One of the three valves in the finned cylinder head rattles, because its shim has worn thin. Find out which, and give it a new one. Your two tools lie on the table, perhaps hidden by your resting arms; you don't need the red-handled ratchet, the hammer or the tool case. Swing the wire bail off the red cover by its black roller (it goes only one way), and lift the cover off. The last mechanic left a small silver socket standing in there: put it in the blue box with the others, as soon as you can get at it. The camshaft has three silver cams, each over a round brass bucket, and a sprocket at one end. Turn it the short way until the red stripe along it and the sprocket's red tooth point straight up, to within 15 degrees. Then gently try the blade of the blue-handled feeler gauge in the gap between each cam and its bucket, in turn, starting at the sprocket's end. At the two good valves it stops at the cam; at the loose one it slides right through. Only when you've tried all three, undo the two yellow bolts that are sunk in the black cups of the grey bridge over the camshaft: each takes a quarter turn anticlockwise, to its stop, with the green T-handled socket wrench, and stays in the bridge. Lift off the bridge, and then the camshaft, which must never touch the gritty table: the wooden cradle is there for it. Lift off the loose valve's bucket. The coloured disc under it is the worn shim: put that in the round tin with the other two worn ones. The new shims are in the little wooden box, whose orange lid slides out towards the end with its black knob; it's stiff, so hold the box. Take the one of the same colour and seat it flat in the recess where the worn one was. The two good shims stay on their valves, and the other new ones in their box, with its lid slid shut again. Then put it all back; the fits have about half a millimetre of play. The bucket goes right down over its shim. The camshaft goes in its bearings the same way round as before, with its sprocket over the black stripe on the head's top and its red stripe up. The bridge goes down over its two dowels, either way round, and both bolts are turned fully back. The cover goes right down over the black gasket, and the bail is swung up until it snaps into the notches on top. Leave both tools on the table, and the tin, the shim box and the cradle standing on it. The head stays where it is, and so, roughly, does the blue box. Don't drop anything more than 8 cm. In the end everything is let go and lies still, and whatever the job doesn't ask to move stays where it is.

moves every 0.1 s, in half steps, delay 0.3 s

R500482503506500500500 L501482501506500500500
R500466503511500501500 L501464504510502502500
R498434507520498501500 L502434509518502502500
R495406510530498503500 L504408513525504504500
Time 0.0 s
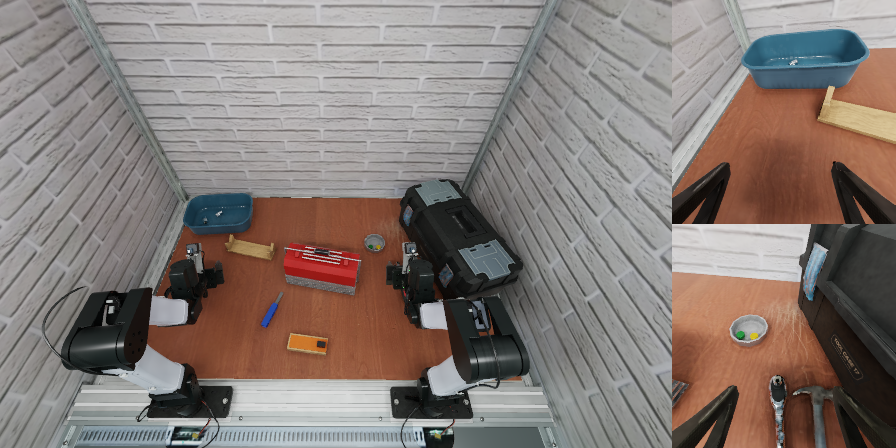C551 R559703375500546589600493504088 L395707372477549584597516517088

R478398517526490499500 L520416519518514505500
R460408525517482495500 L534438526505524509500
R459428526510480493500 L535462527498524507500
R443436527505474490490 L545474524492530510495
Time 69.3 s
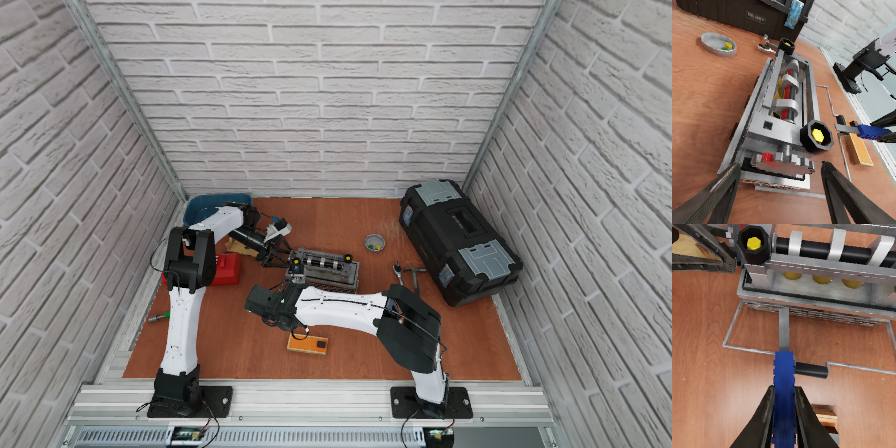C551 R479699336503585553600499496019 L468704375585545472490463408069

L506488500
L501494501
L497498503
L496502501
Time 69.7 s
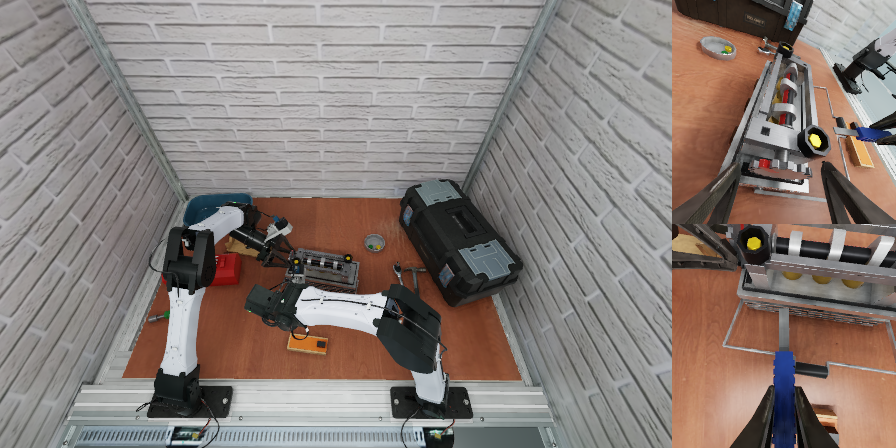C551 R479699336503585553600499496019 L469702375585545473489465407069

L496502501
hold
L497502500500500500495
L500502500500500500495
L500502500500500500494
L500500500500500500494
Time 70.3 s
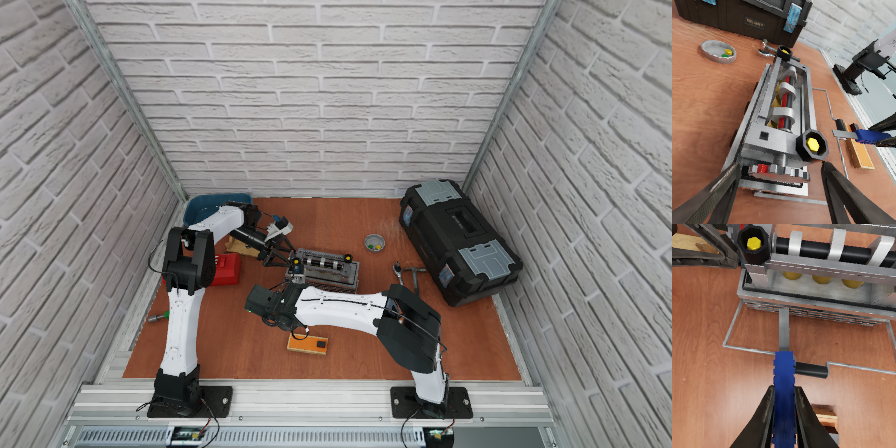C551 R479699336503585553600499496019 L469702375585545474489466407067

L500500500500500500494
L501500501500500500494
L500500503501500499494
L500500503500500500494
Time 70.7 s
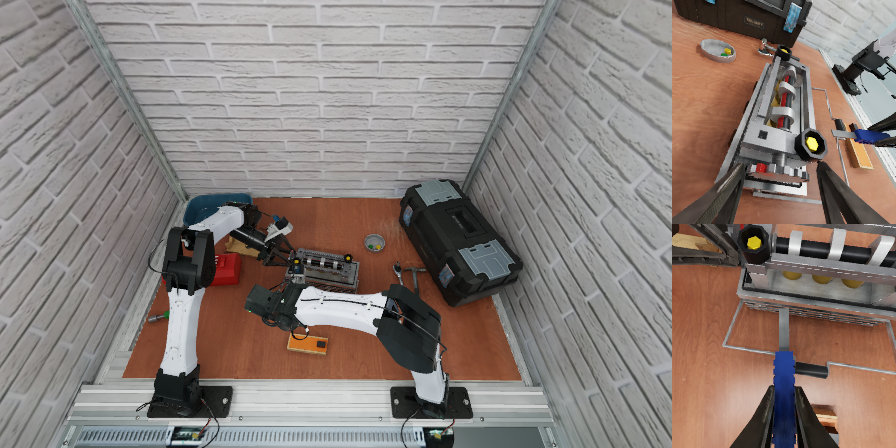C551 R479699336503585553600499496019 L469702375585545473489465407058

L500500500500500500494
L500500500500500500494
L500500500500500500495
L500500500500500500495
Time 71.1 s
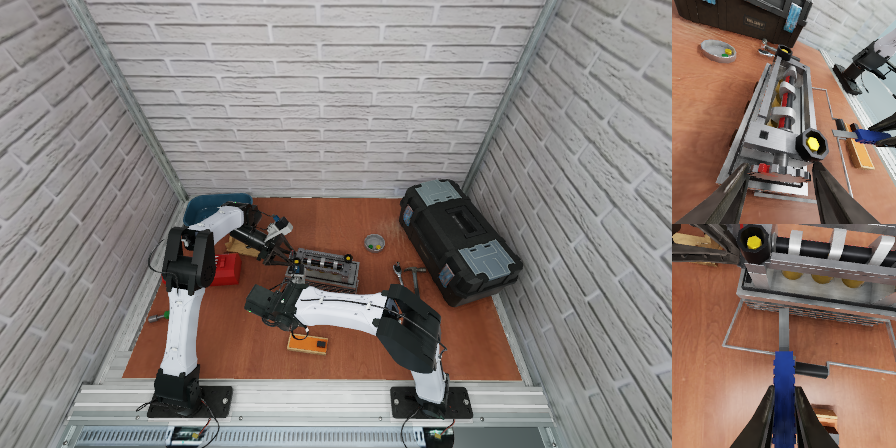C551 R479699336503585553600499496019 L469702375585545474489466407053

L500500500500500500507
hold
hold
hold
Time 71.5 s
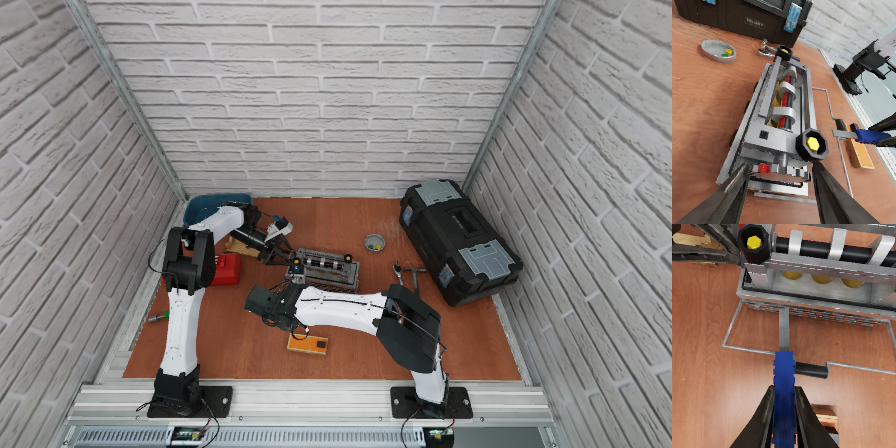C551 R479699336503585553600499496019 L469702375585545474489466407052

L500500500513500496500
L499500501527500494500
L500500503539500492500
L498500504543500494500
L497502506544500492500
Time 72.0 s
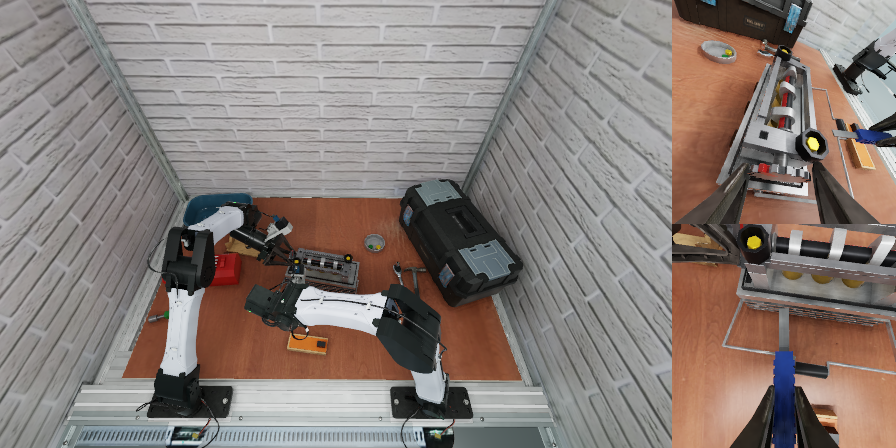C551 R479699336503585553600499496019 L469702375586545475489468406052

L498500507546500491500
L497500508546500491500
L497500508546500491500
L497500508546500491500
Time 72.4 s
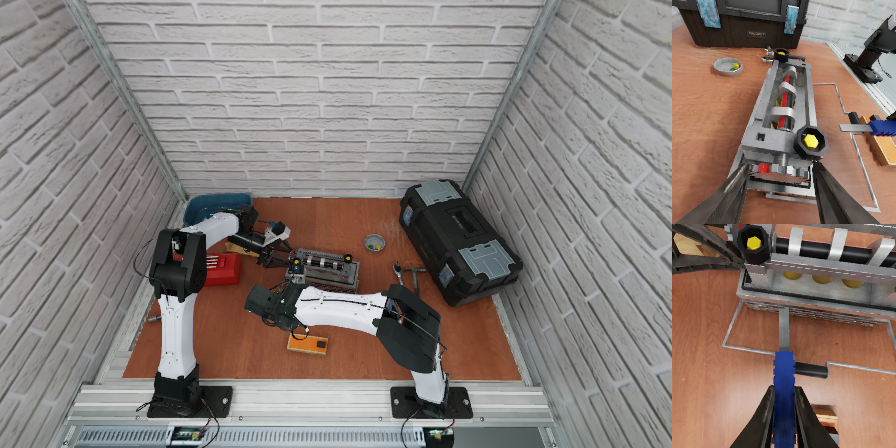C551 R479699336503585553600499496019 L469701375588546486488493401052

L495500510546500491500
L495500510547500490500
L495500510547500490500
L494498511549500491500
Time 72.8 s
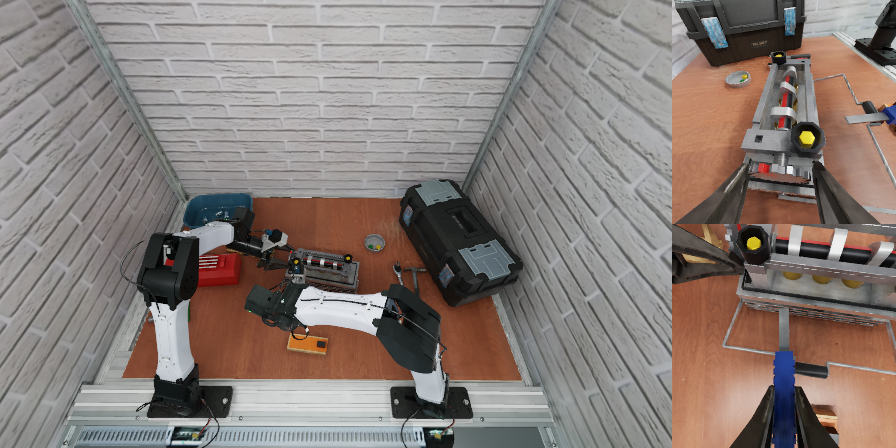C551 R479699336503585553600499496019 L469701375590544496488515402052

L494498511549500491500
L494498511534500493500
L495498510523500496500
L494498508514500498500
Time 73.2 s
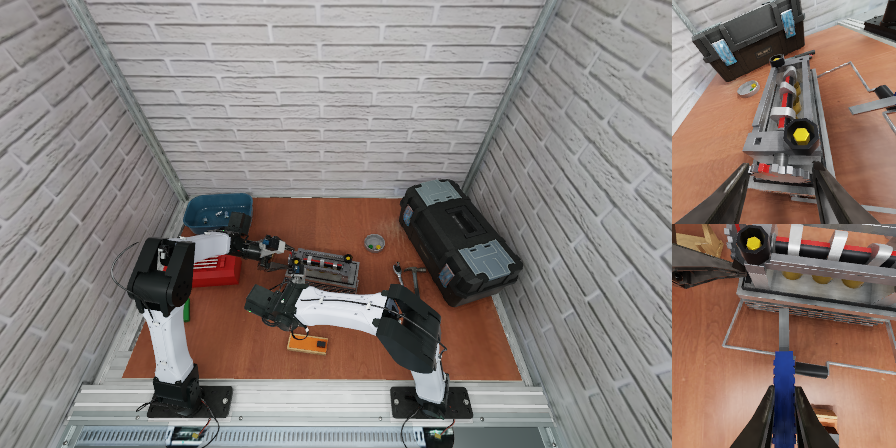C551 R479699336503585553600499496019 L469701376592540505489537408052

L494500508511498498500
L493500507509498498500
L493498507507498499500
L494500505
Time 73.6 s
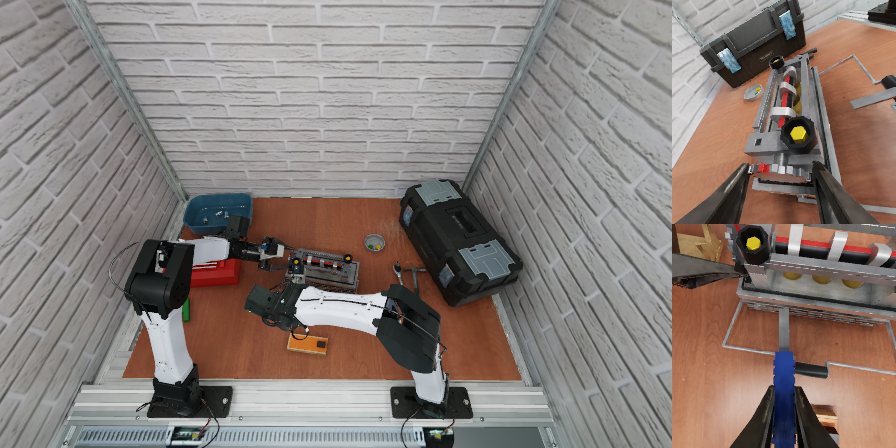C551 R479699336503585553600499496019 L469701376592538507489542410052

L494500505
L494500505
L494500505
L494500505
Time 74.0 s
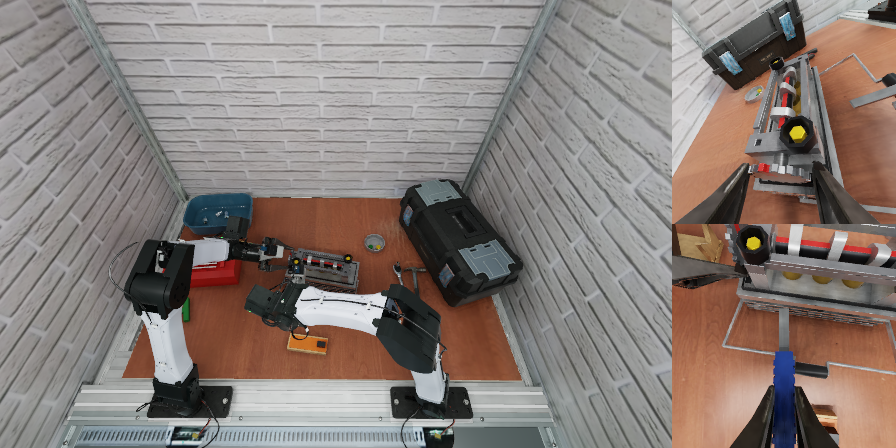C551 R479699336503585553600499496019 L469701376593537507489545411052

L494500505
L494500505
L494500505
R500504508 L494500505
R499506517500496500490 L494500505
R503508530 L496500504
R504506540 L496500504
R502506541 L496500504
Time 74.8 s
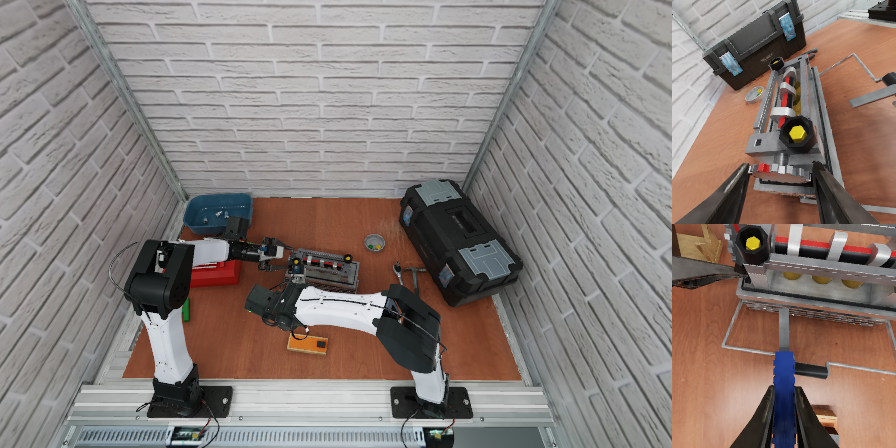C551 R480699337503585553600499496019 L469701376593536508490545411052

R498506537 L496500504
R494506527499496501490 L496500504
R490504519 L496500504
R489500515498496504490 L496500504
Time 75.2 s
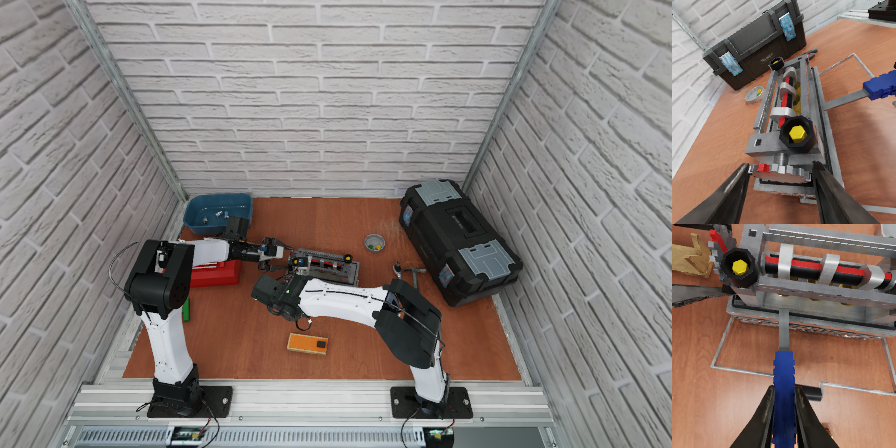C551 R482700343505584554600498495019 L469701376593536508490545411052

R486494518498496507490 L496500504
R485490519500498508490 L496500504
R484494518500498508490 L496500504
R484498515498498510490 L496500504
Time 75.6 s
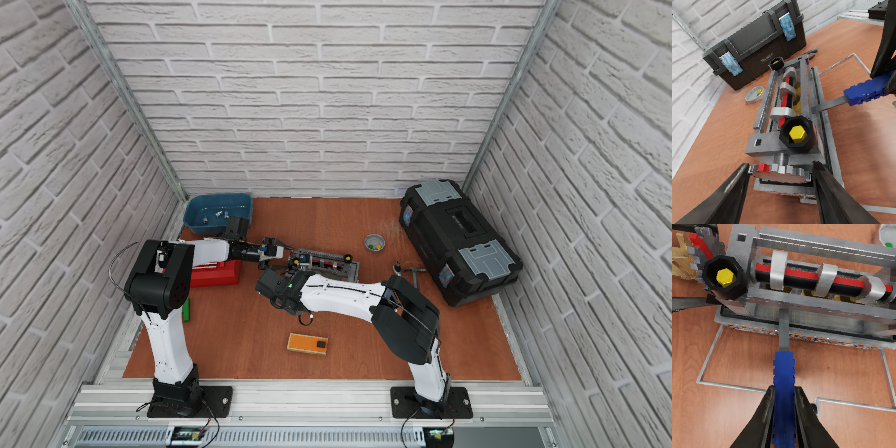C551 R484702347507584554600495495019 L469701376593536508490545411052

R481496512498498510490 L496500504
R480494507498498510490 L496500504
R479494503497496508490 L496500504
R479494500497496508490 L496500504
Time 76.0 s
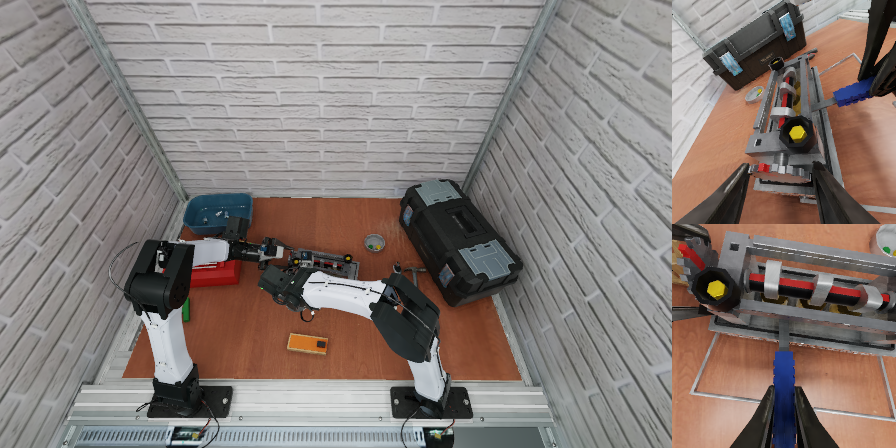C551 R485702349508584554600495495019 L469701376593536508490545411052

R479492500498496510490 L496500504
R477490502498496510490 L496500504
R480490502500498508490 L496500504
R486490502501498507490 L496500504
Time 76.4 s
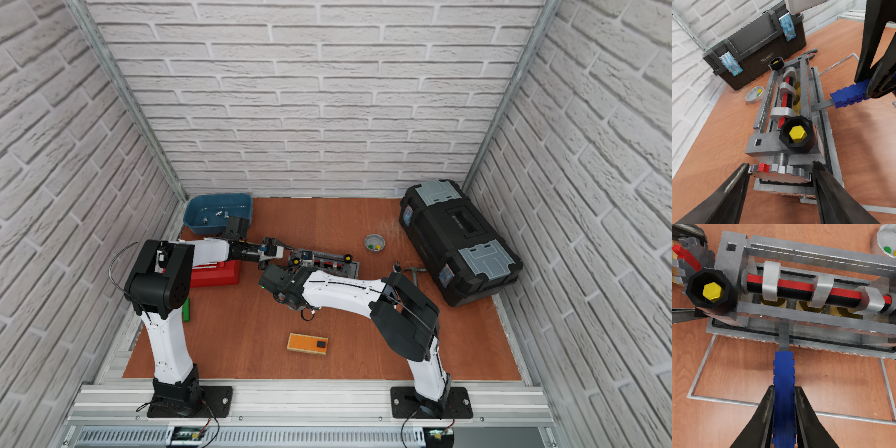C551 R485703350508584553600494495019 L469701376593536508490545411052

R493494501 L496500504
L496500504
L496500504
L496500504
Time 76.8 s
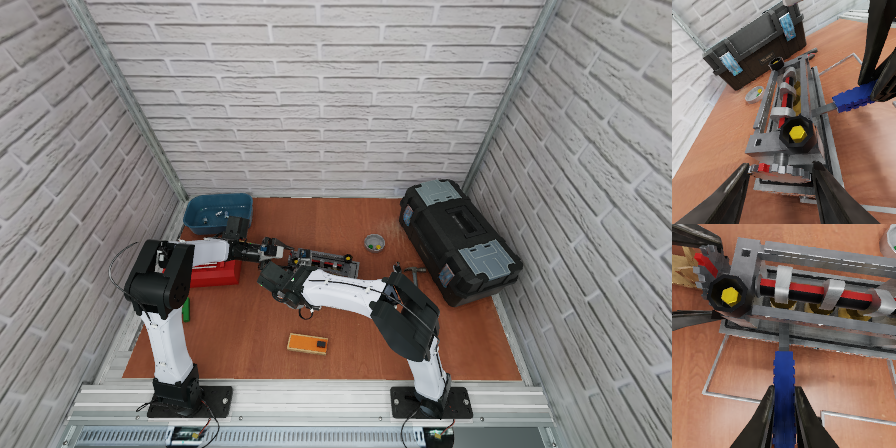C551 R483702350504585553600498496019 L469701376593536508490545411052

L496500504
L496500504
R501500504 L496500504
R499500511 L496500504
R501506510 L496500504
R502512509 L496500504
R500512506 L496500504
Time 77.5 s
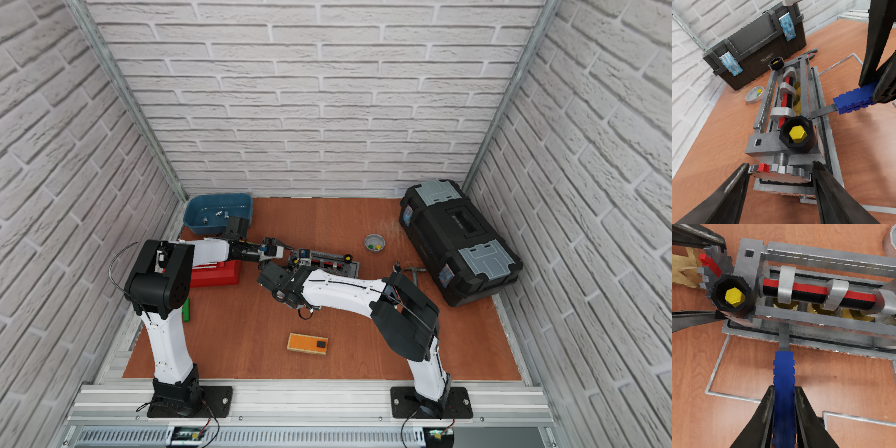C551 R482702350503585553600499496019 L469701376593536508490545411052

R503514506 L496500504
R507514510 L496500504
R509514516 L496500504
R510514520 L496500504
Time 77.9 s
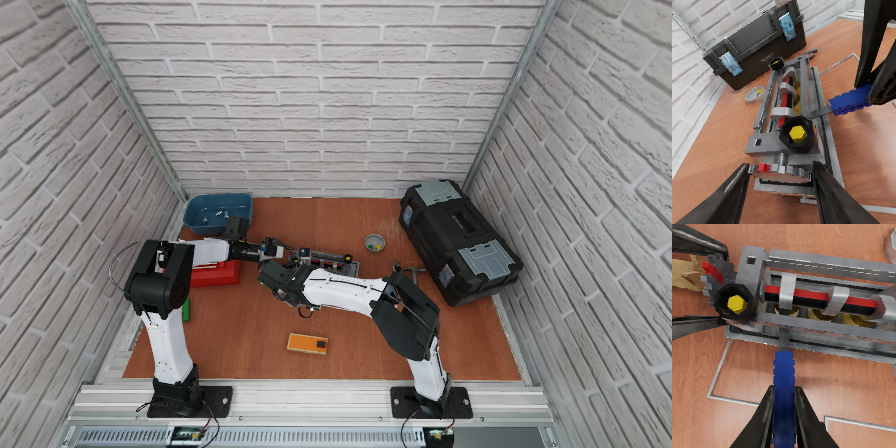C551 R482701351502584554600500496019 L469701376593536508490545411052

R508512517 L496500504
R506510513 L496500504
R506510513 L496500504
R506510513 L496500504
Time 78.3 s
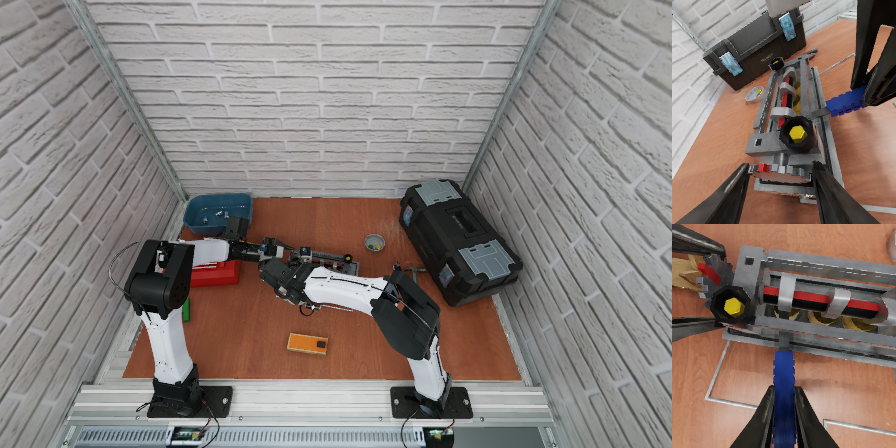C551 R482702352502585552600500497019 L469701376593536508490545411052

R506510513 L496500504
R506510513 L496500504
R505510514 L496500504
R505510512 L496500504
R505510512 L496500504
R504510510 L496500504
R504510510 L496500504
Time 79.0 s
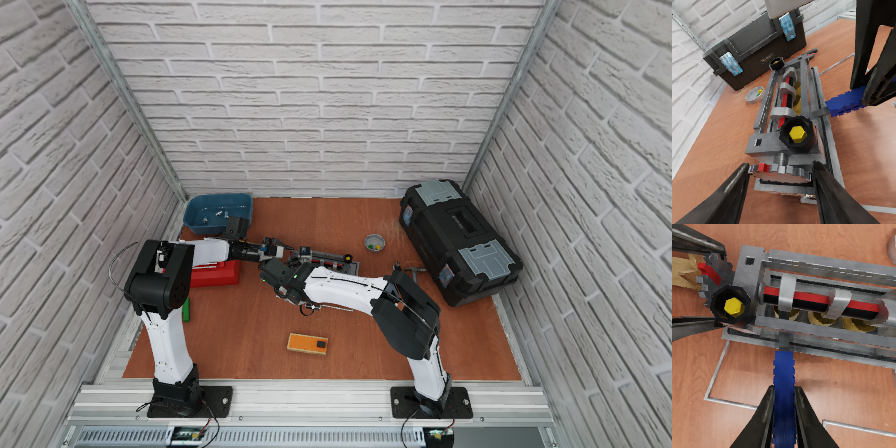C551 R482702352502585553600499498019 L469701376593536508490546412052

R505510512 L496500504
R504510510 L496500504
R504510510 L496500504
R505510512 L496500504
R504510510 L496500504
R504510510 L496500504
R504510510 L496500504
R503506492500504497490 L496500504
R501502472499504496490 L496500504
R493494466500502497490 L496500504
R488486460501500499490 L496500504
R513486461 L496500504
R534488464500502497490 L496500504
R544486471 L496500504
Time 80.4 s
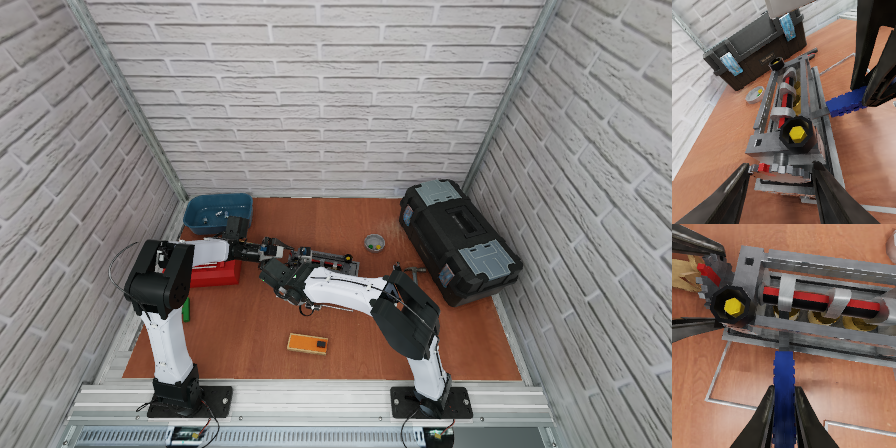C551 R482702351502585553600500496019 L469701376593536508490546412052

R548484470 L496500504
R544484471 L496500504
R538478474 L496500504
R527472479 L496500504
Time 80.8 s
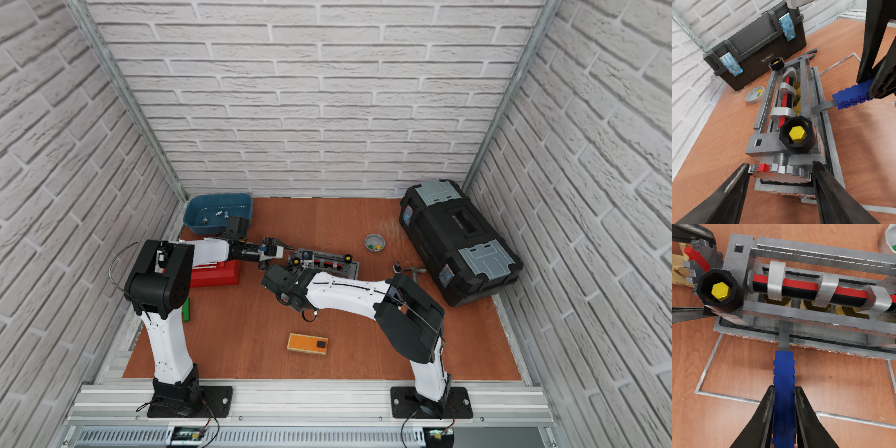C551 R486703349504584553600497496019 L469701376593536508489546412052

R514470482500498506490 L496500504
R505474485500496506490 L496500504
R501476486500496506490 L496500504
R499480487500496506490 L496500504
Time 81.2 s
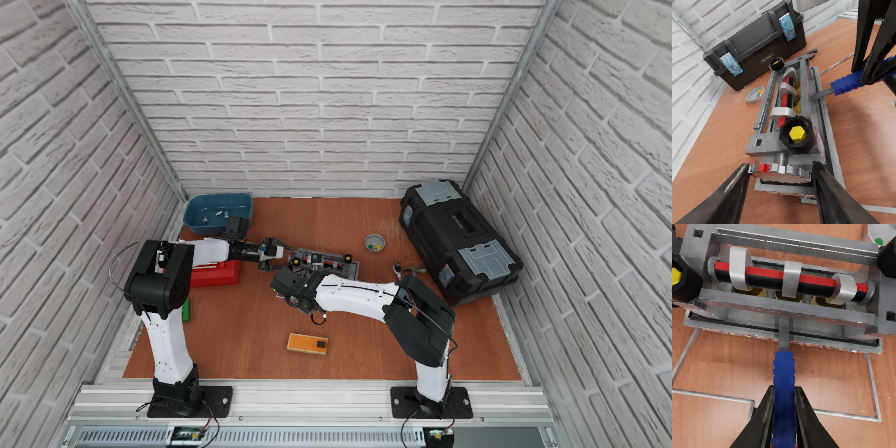C551 R492703348506585553600496495019 L469701376593536508489546412052

R498480491500496506490 L496500504
R502482496500496506490 L496500504
R503486497 L496500504
R503484497 L496500504
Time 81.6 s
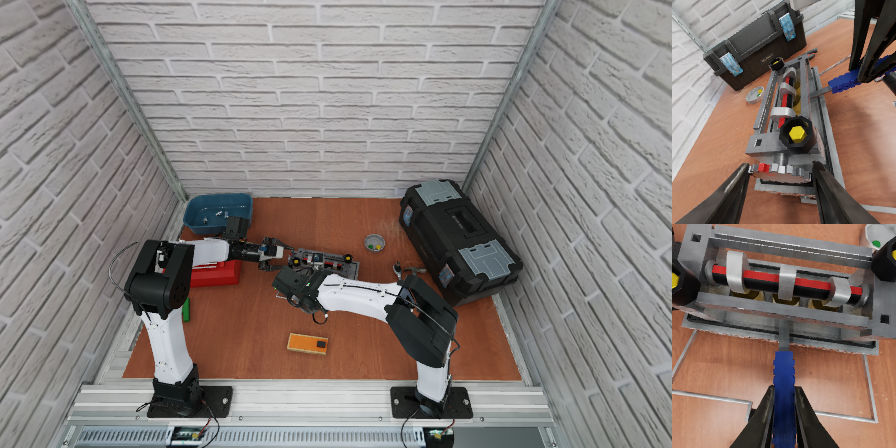C551 R492703348506585553600496495019 L469701376593536508489546412052

R501480499 L496500504
R500478497503500506490 L496500504
R499476499503502506490 L496500504
R499476499503502506490 L496500504
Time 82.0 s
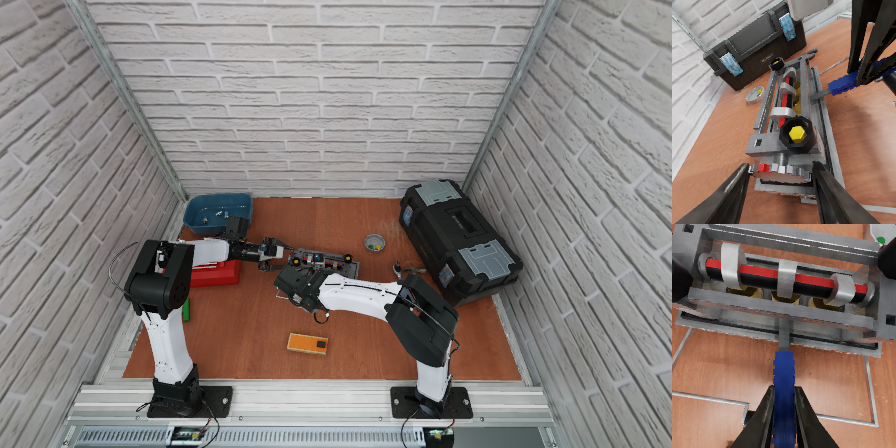C551 R493704348505586552600496497019 L469701376593536508489546412052

R499476499504502504490 L496500504
R499476499504502504490 L496500504
R499478499504502504490 L496500504
R500484497 L496500504
R500492497 L496500504
L496500504
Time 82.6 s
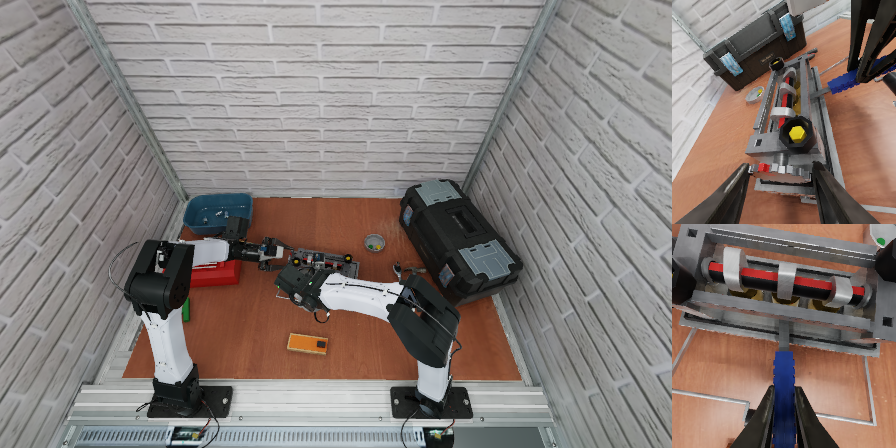C551 R493703348504585552600497497019 L469701376593536508489546412052

R500504494 L496500504
R499504496 L496500504
R500504497 L496500504
R500504497 L496500504
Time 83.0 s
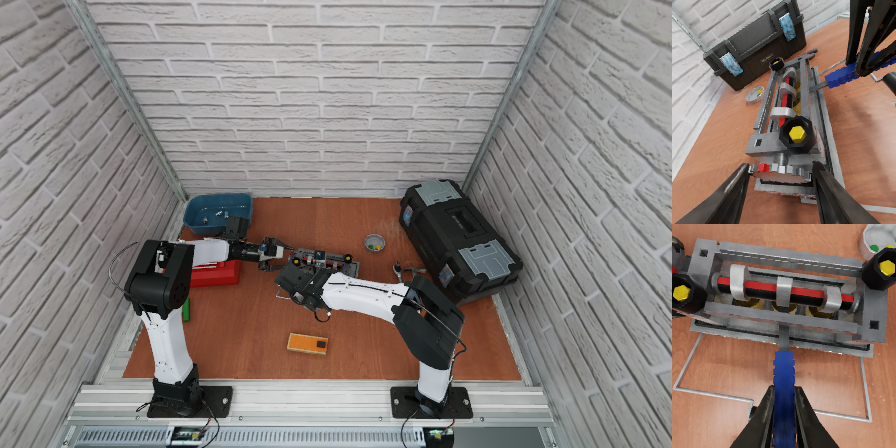C551 R493701349503584553600499495019 L469701376593536508489546412052

R500504497 L496500504
L496500504
L496500504
L496500504
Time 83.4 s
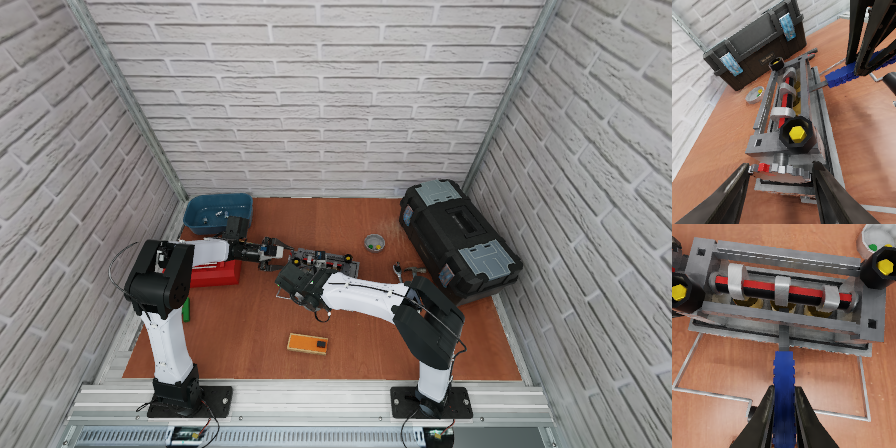C551 R493701348504585553600498495019 L469701376593536508489546412052

L496500504
R496506501 L496500504
R494510503499496501490 L496500504
R494514505 L496500504
R495516507 L496500504
R498518510 L496500504
R501520513 L496500504
R503520516 L496500504
R505518520499500499490 L496500504
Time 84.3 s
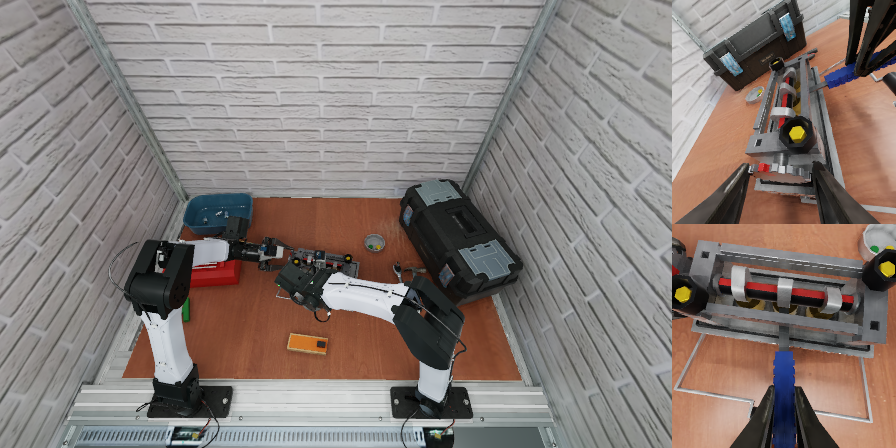C551 R492701349503584554600499496019 L469701376593536508489546412052

R503516519 L496500504
R501512516 L496500504
R498510513 L496500504
R497510511 L496500504
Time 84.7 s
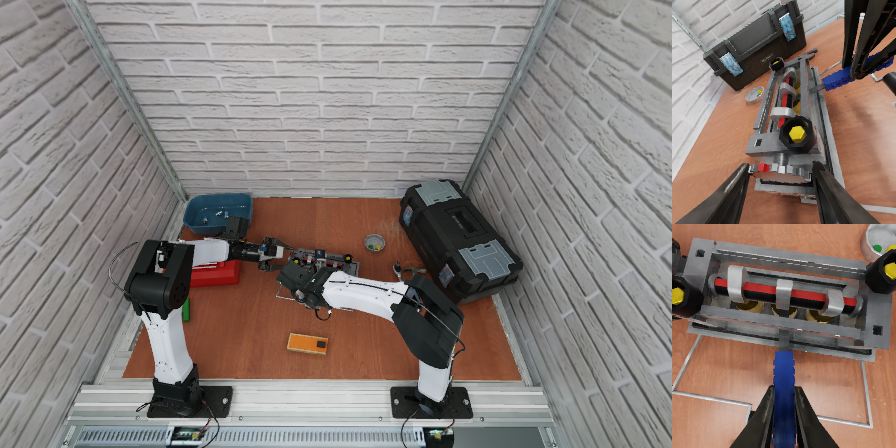C551 R493702350503585552600499496019 L469701376593536508489546412052

R498510513 L496500504
R498510513 L496500504
R497510511 L496500504
R497510511 L496500504
R497508511 L496500504
R497508511 L496500504
R497508511 L496500504
